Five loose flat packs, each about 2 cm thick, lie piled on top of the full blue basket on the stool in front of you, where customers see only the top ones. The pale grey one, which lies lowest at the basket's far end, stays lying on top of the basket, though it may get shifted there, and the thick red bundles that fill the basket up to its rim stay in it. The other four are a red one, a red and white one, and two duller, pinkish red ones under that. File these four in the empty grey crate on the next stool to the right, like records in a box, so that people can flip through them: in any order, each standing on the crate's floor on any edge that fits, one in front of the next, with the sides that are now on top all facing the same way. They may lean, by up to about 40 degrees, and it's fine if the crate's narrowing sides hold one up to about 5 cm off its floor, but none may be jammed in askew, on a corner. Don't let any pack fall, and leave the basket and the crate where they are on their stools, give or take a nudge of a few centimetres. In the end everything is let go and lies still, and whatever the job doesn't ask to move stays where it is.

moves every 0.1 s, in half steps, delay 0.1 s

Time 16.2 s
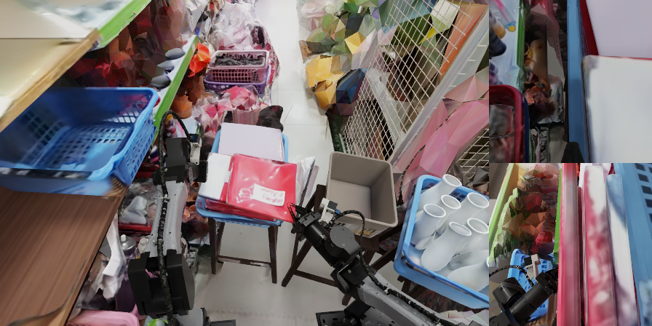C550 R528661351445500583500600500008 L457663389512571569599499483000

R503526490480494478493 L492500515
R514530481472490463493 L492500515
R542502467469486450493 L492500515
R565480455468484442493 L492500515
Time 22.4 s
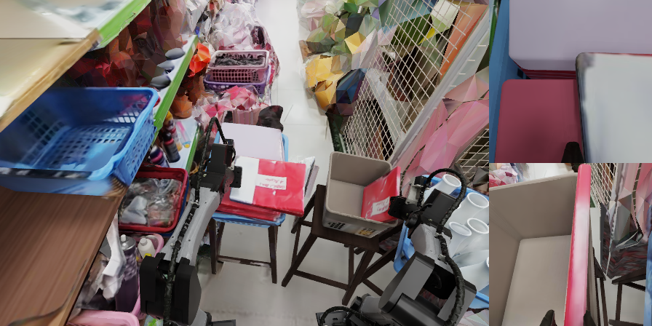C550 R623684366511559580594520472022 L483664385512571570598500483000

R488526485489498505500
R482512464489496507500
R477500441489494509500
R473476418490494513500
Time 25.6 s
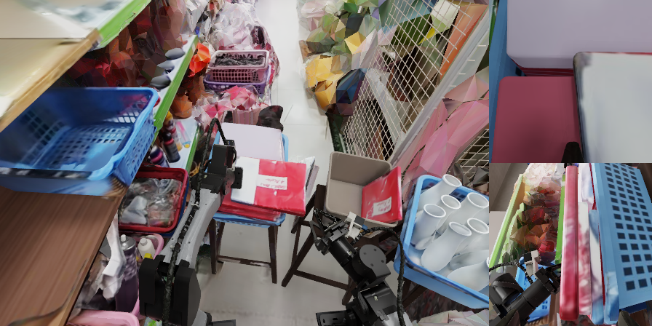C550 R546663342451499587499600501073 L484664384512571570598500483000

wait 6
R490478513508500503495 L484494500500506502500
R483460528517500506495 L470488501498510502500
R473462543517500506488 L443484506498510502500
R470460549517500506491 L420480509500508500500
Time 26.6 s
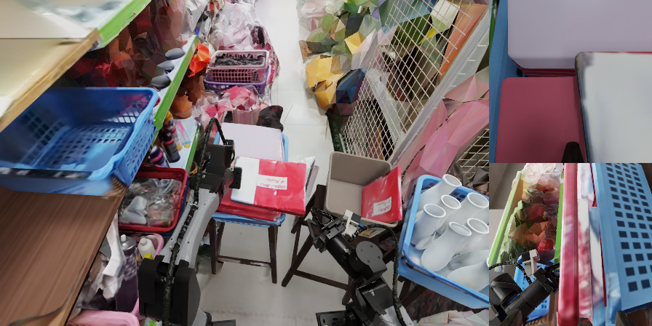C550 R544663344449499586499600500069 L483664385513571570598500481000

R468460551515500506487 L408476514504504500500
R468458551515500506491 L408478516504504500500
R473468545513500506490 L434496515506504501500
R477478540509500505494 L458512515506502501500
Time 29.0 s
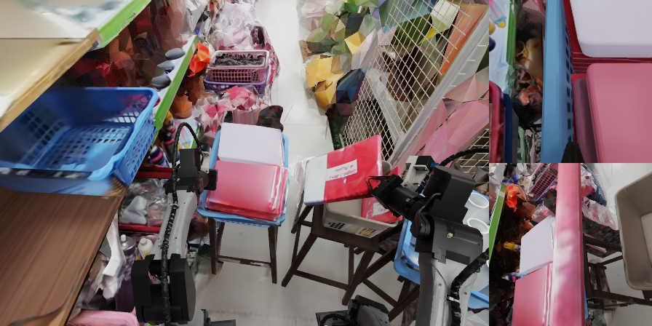C550 R576629350476545586567572481011 L463669387512570570598500482000

R639502556495504423490
R644504561497506423490
R632506561498506429490
R624504562502506434490
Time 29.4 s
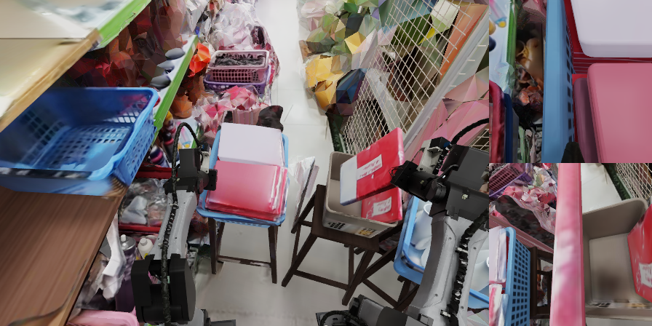C550 R597632359495558581586544474011 L463669387512570570598500482000

R591500553506504450490
R566494540508502465490
R541480525511502477490
R526476515512500483490
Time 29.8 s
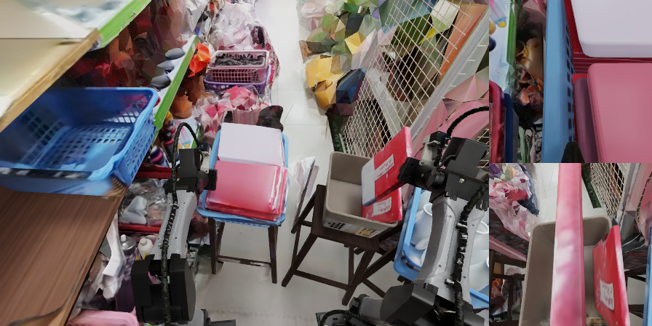C550 R611640367510564576593522470011 L463669387512570570598500482000

R521474512514500487490
R517472510513500489490
R517474510513502491490
R515474510513502491490
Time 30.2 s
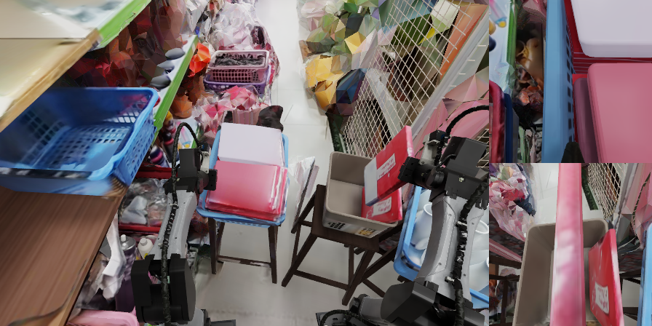C550 R612640367511563577593520470011 L463669387512570570598500482000

R513476510513502493490
R509482507509500495490
R504488502506500497490
R498494500
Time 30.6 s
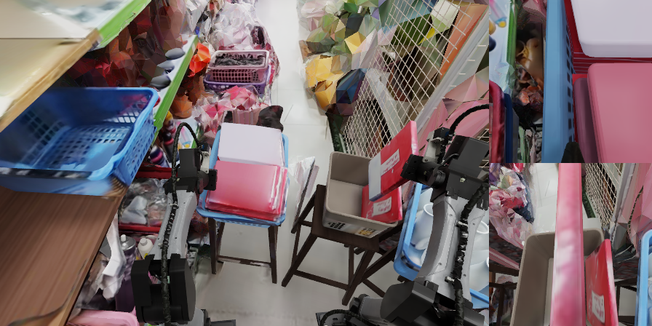C550 R614637369514560579594518470011 L463669387512570570598500482000

R496498498
R494500497
R494500495
R494500495
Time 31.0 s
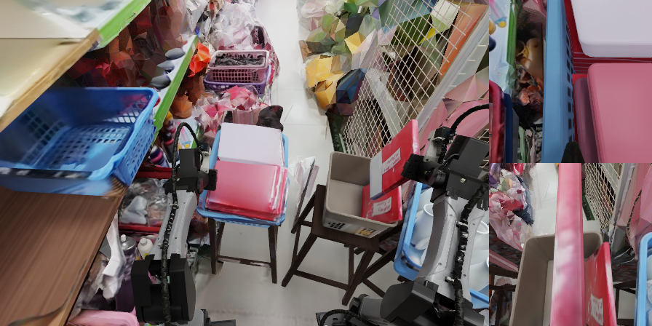C550 R615637369514559580594518470011 L463669387512570570598500482000

R494500497
R496502498
hold
hold
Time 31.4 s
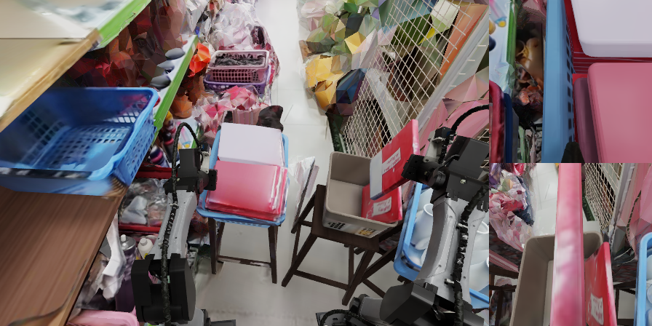C550 R614636368515558580594518470011 L463669387512570570598500482000

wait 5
R503512506504500496490 L512500497498496500500
R509520513509500493490 L525500495498492500500
R512550515513500491490 L548500489498492500500
R516564518515500488490 L566500483500494498500
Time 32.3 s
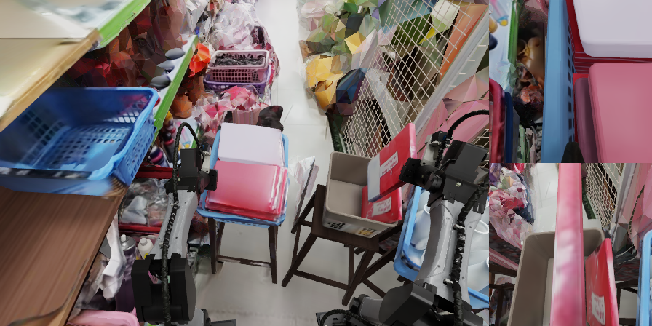C550 R614641369514559580594518471011 L464669387511571570599501484000

R519584514517500488490 L575496480
R521590514517500488490 L579490477
R521592514515500488490 L575486476502500498500
R519590514515500490490 L567486475
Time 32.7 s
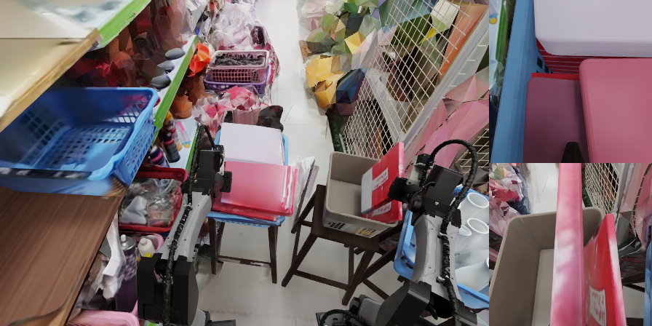C550 R615660368514559580594518470011 L474671386510571570599501485000

R515572512513498489490 L542486481500500498500
R515560510511498491490 L522488482500500498500
R513542512509498493490 L510486487
R513536512504500496490 L506486487
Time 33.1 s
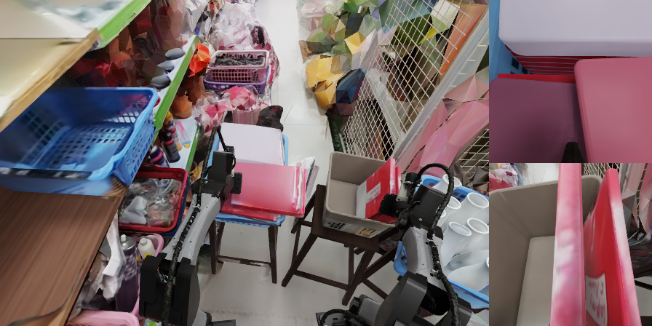C550 R615680366514559579594518470011 L483671384512571570598501483000

R509522509 L506486487
R507512507500500498490 L506486487
R507502507502500498516 L506486487
R507504507500500500516 L505488489
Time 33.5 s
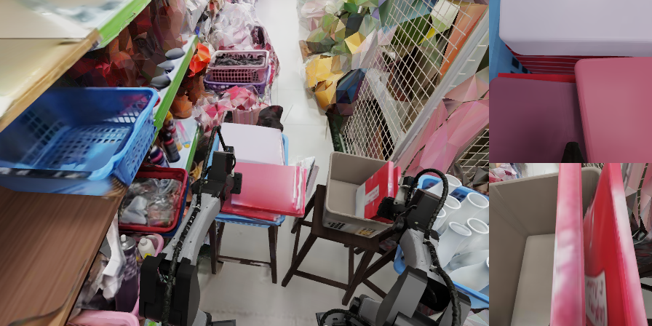C550 R615683366514559580594518471012 L483671384511571569599501483000

R506504505500500500513 L505488491
R504514498 L504492496
R502520496494502503500 L502496500
R502520496492502503500
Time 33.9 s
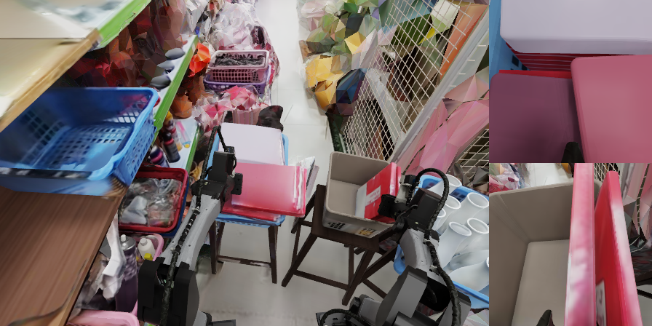C550 R616681367514555582594517472025 L483669382512571569599500483000

R497522494491500505500
R493522491489498505500
R486508466489496507500
R480498441487494509500
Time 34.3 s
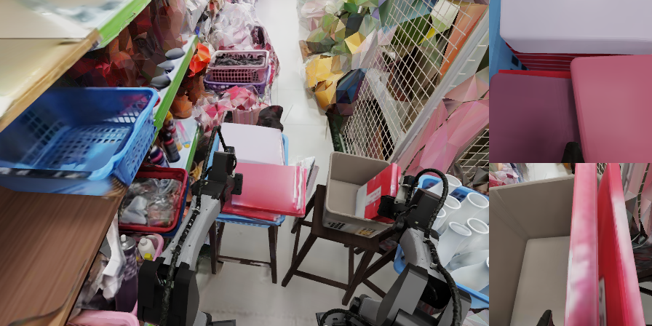C550 R616683367513558581594518472025 L483669382512571569599500483000

R475474419491494511500
R468456406494494513500
R440452411500494532508
R414454422505492549508
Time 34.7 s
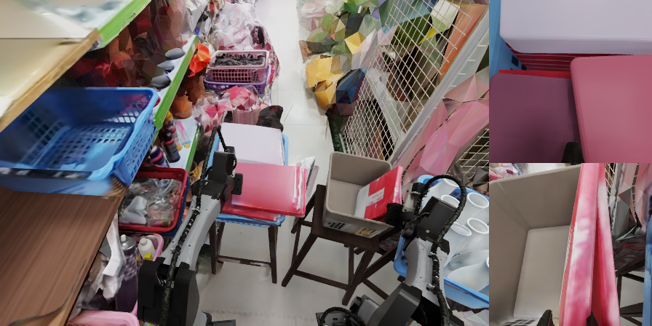C550 R615678356512559580593520471027 L483669382512571569599500483000

R386464441508490567515
R372472453511490580511
R366480461512492586517
R367486463510494590511
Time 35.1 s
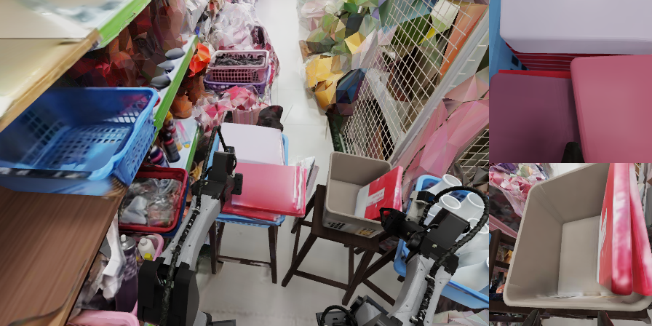C550 R603670347495553584587544477046 L483669382512571569599500483000

R371492467510496592514
R376492476508498591509
R378488490512498590510
R387480501516500586506
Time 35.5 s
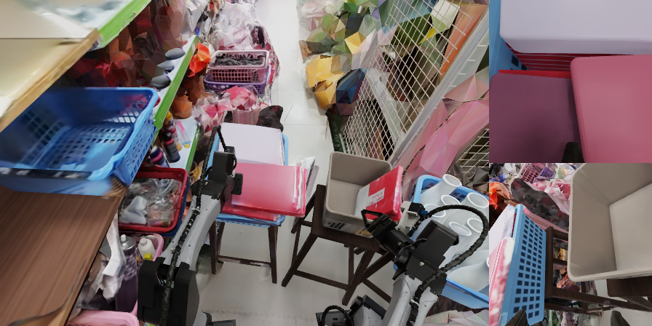C550 R585667343476540588563575483063 L483669382512571569599500483000

R396470512523504585506
R405460519527508584500
R407460520527506584505
R411458518529506584500
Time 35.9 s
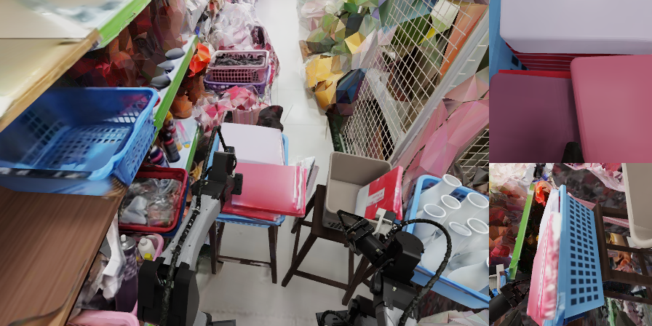C550 R564666342457518588531595495070 L483669382512571569599500483000

R416488509515500564500
R421514501503494545500
R463506504501502526500
R497498512502510514500
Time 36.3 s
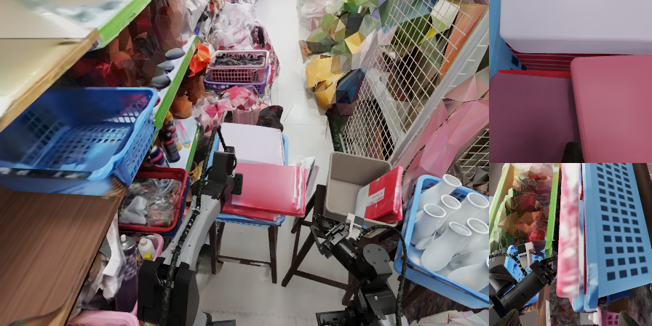C550 R545668341443503582504600499073 L483669382512571569599500483000

R515490514505514509500
R515492510505512507500
R511500507502510504500
R509506505498508502500
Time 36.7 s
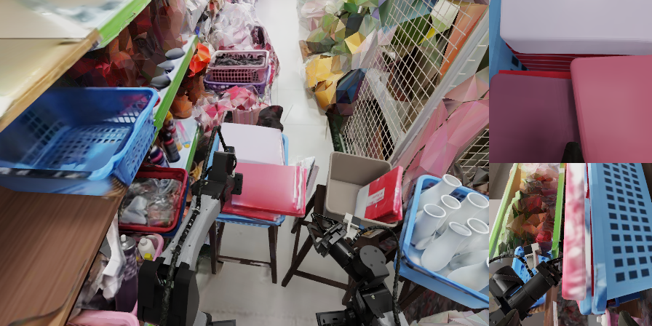C550 R545667341445499583500600502073 L483669382512571570599500483000

R507506505498506502500
R504506502
R502506500
hold
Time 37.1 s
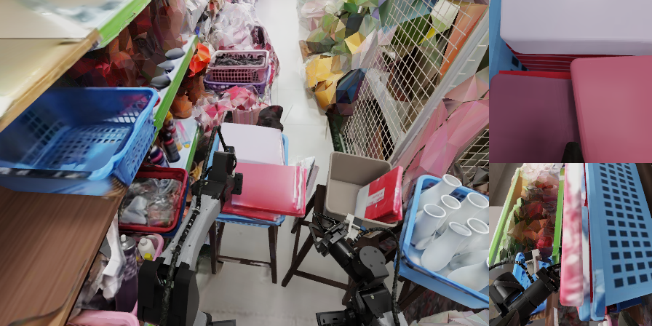C550 R546668342448499585499600501073 L483669382512571570599500483000

hold
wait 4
R490474513512498501496 L486496500498506500500
R483452528522498504500 L470488501498510500500
R471458547520496504490 L441488501498512500500
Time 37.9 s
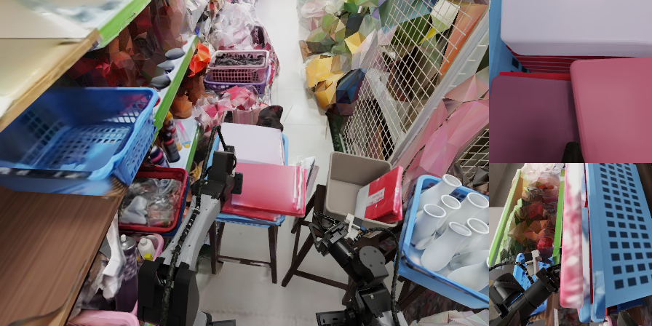C550 R546667343448498585499600502071 L483668383513570570598500482000

R466462554516496504492 L420494499498510502500
R463458558516496504489 L408498498498508502500
R463448560518496504492 L408496498500506502500
R468450555516496504491 L428506500502506502500
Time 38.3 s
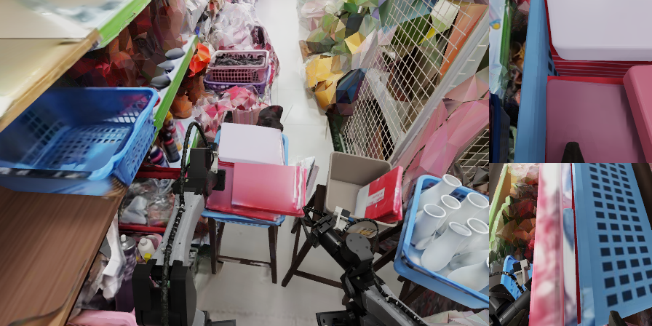C550 R541672350445503584500600497059 L470667385513570571598500483000

R470462549512496503495 L448520500502504502500
R480470530510498503460 L480540496
R488478519506498501460 L499560492496504500500
R493490509502500500467 L506556487492504499500
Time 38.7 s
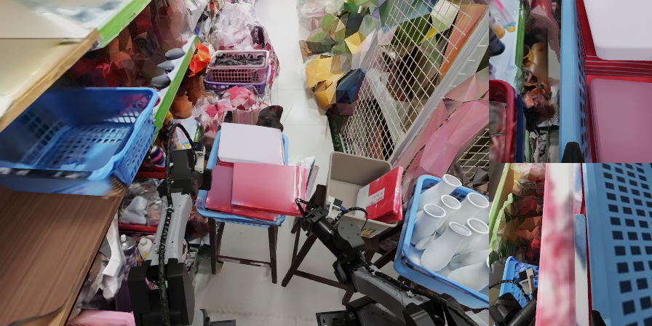C550 R536669358443499582499600500026 L459668386511568572599501484000

R495502506498500500482 L505534489494504499500
R494514503493498495485 L505518493
R492528503487496492485 L505518491
R501532494478492483485 L505520491
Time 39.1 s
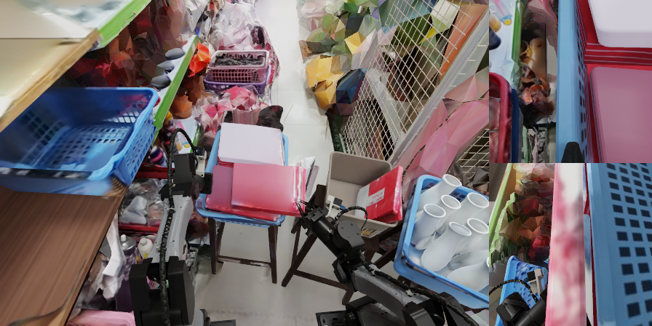C550 R536669359443499582499600500016 L459671385511569571599501484000

R508536485469490472490 L505520489494504499500
R527508473466486460490 L505520489494502499500
R545488461467484452490 L505520489494504499500
R568470451470488444490 L503518490
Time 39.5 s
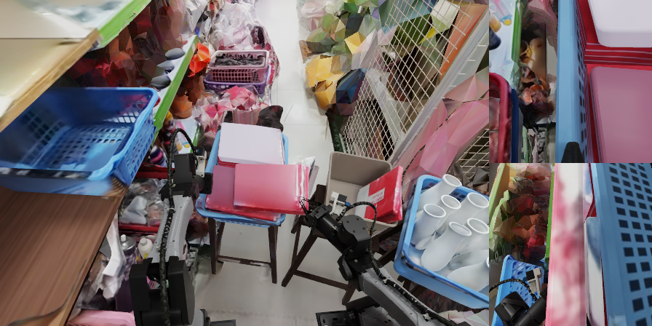C550 R539663357443507582507600497016 L459672385511569571599501484000

R579458443477490441490 L503512492
R587448439481494437490 L503506494
R587438439485496436490 L500504496
R588432448487496434490
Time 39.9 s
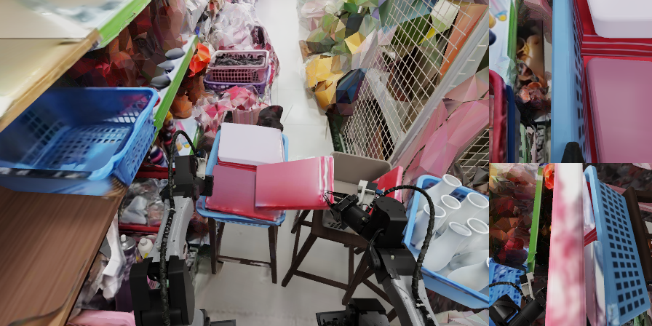C550 R555648353451525584534594492016 L460674384513570570598500482000

R590424456492496433490
R595430481494498429490
R599434497496500427490
R604452520494500427490
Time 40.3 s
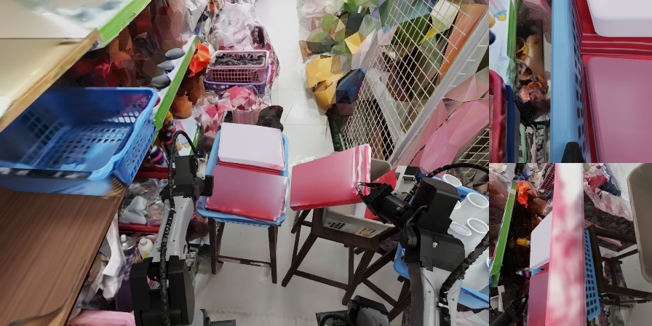C550 R572636350468540586559579485016 L460674384513570570598500482000

R617460537495506423490
R621476554495508423490
R622486564495510423490
R611488565496510427490
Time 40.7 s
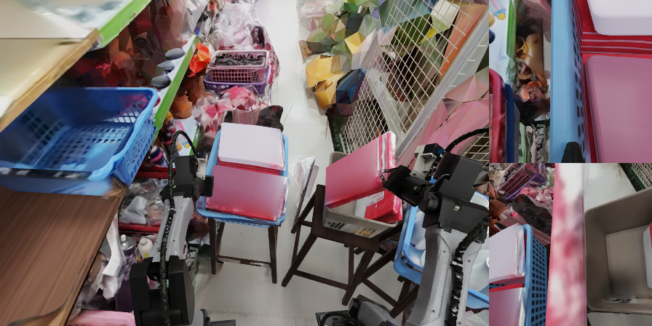C550 R592634358491556582583550475016 L460674384513571569598500482000

R607488571500508432490
R580486561504504448490
R554482552506500464490
R528466535513498477490
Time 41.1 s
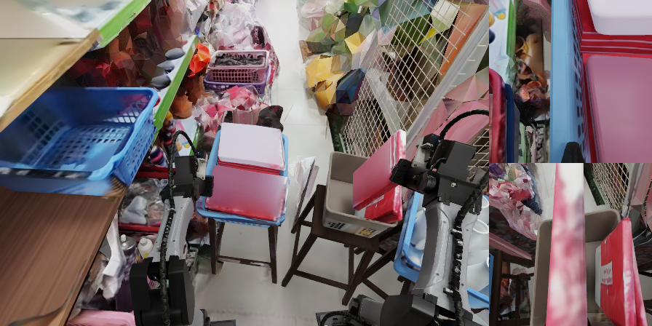C550 R606641366509564576591525468016 L460674384513571569598500482000

R513454526516498484490
R506448521518496486490
R502448518517496488490
R500450518517496490490
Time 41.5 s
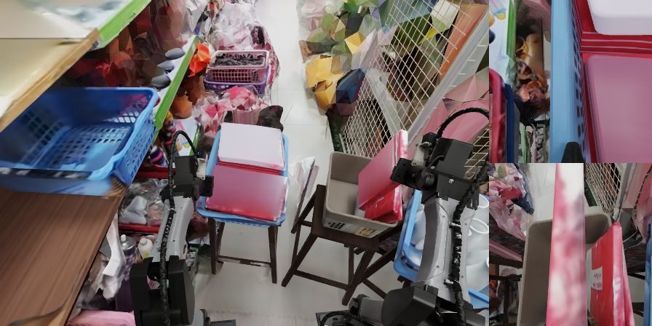C550 R609642368512565575592520467016 L460674384513571569598500482000

R500450518517496490490
R500454516515496492490
R501466510511498493490
R499484506506498497490
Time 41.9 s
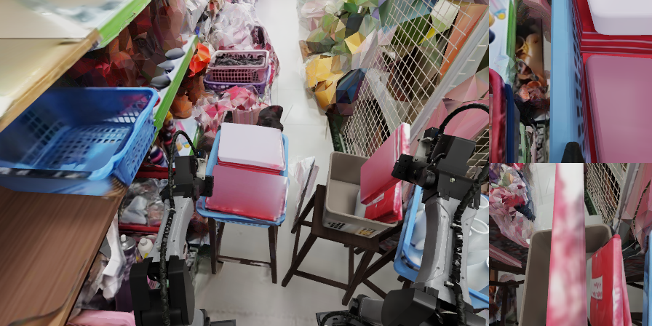C550 R609637370514560579593519469016 L460674384513571569598500482000

hold
R498504500
R498506498
R498506498
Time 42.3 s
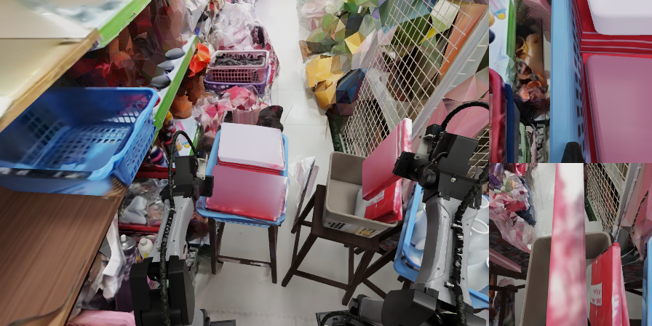C550 R609635370514558580594518470016 L460674384513571569598500482000

R498506498
R498506498
R498506498
R498506498
R498506498
R498506498
R500506498
R500504498
hold
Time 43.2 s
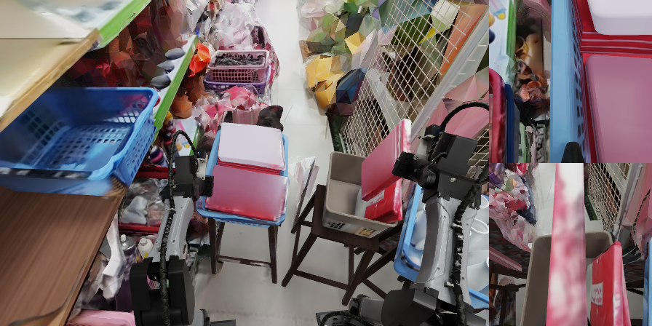C550 R609636370514558580594518471016 L460674384513571569598500482000

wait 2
R506508505506502497490 L510498499500496500500
R509516511513504495490 L521498496500492500500
R513546514515504494490 L539498492500492500500
R514560516519506492490 L556498486502492498500
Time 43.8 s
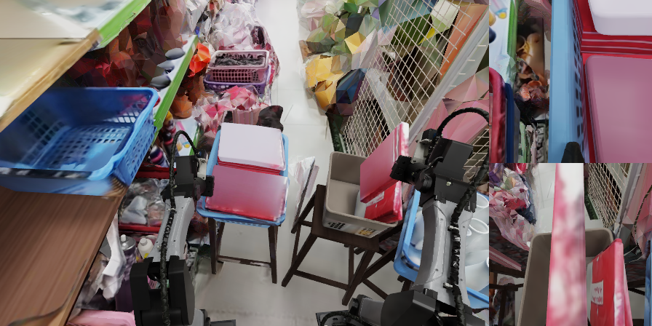C550 R609641370514558580594518471016 L461674384512571569599500483000

R516580516519506492490 L564500483502494498500
R516588516519508492490 L567502481
R519590514519508492490 L562506485498496498500
R517590512517510494490 L554508486498498498500
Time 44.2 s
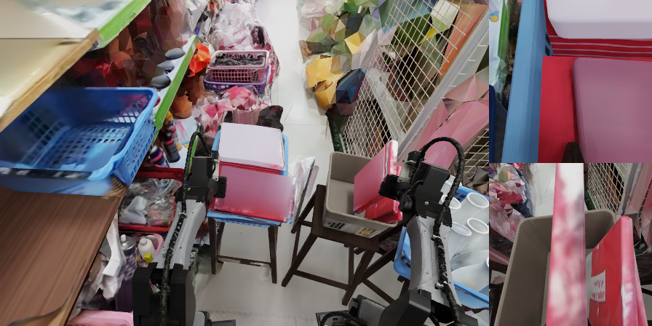C550 R608661369514558580594518470016 L472673382511570570599501483000

R517574510515510494490 L535510490
R517556508511508495490 L519510492498500498500
R517534510511508495490 L509510493
R517528510506506497490 L507510495
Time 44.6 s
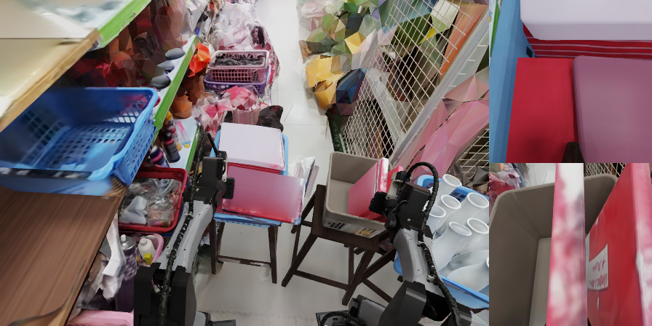C550 R608678368514558580593519469016 L477672381512570570598501482000

R515520508502506498490 L507510495
R513514506500506500490 L507508495
R512506503500506500515 L507508495
R512504503500506500515 L507508495
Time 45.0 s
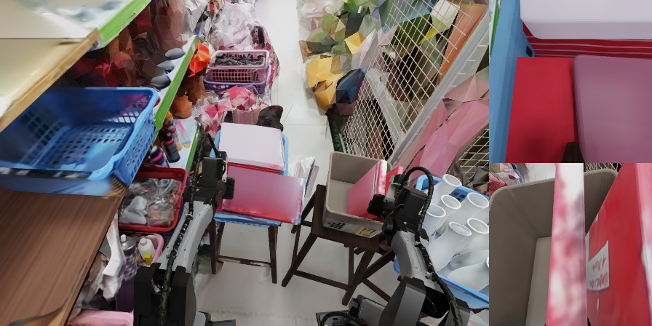C550 R608682368515557581593519469016 L477673381512570570598501483000

R512506503500506500512 L507506495
R508514497496506504500 L506504497
R507520495491506505500 L504504498
R505524493489506505500
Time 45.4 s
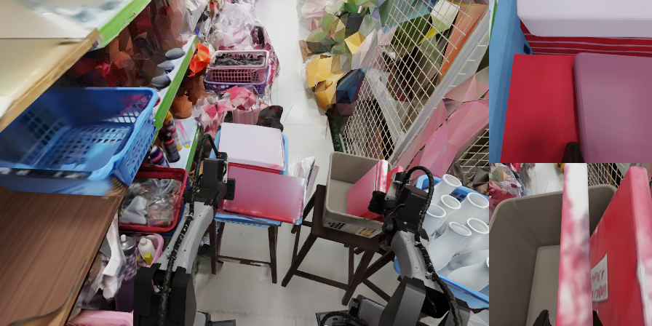C550 R609679370516553583594518470030 L477673381512570570599500483000

R501530488487504507500
R498534486485502506500
R490522463483500508500
R485510438483498508500
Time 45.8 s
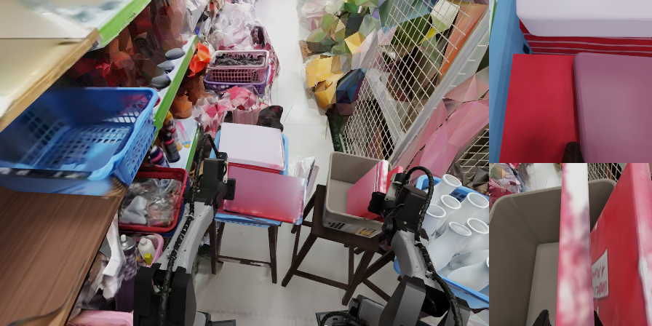C550 R609680369516554582593519469030 L478673381512570570599500483000

R480488413487496511500
R471468402490494513500
R442470407496490532506
R417478418501486548506
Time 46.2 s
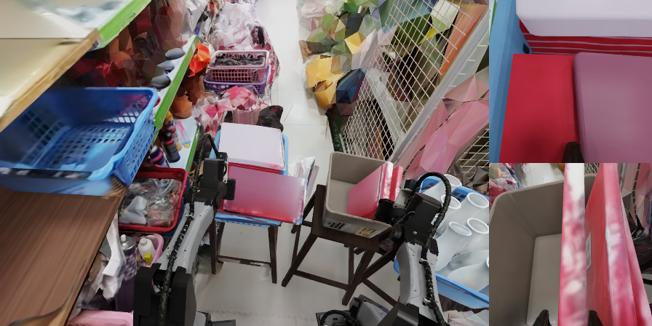C550 R609676360517556581592520466030 L478673381512570570599500483000

R395486436504484567514
R383490448509484578511
R378496458511484584515
R378504460508486587510
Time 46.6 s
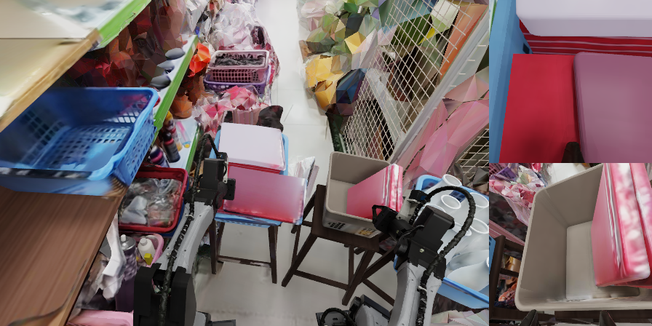C550 R599669349502553585587541472046 L478673381512570570599500483000

R383504467508488587513
R388500473508490585508
R393494486513492584509
R396486496517492582505
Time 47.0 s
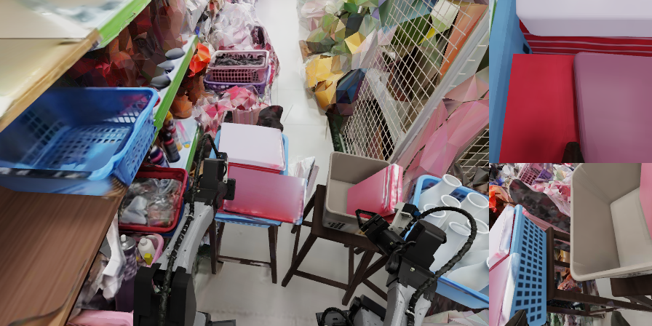C550 R584668344481542589566573480062 L478673381512570570599500483000

R403478507523494581506
R410470514527496582500
R410466514529496578505
R414462512530496576500
